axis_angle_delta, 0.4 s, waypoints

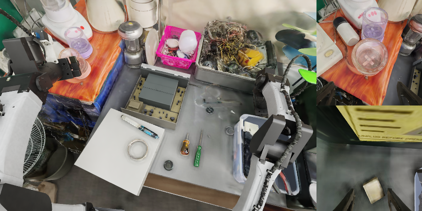R 477 -459 27, -5 -51 -86, -99 11 0, 51. L 464 376 277, 80 23 -56, 30 -95 3, 93. Camera 84 9 699, 50 4 -86, 9 -100 1

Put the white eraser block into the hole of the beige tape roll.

right position: -0.1 -0.6 -1.9; rotation: -0.17 0.94 0.31 1.7; gripper: 5.2
left position: 0.0 0.0 0.0; rotation: 0.29 -0.90 -0.32 0.1
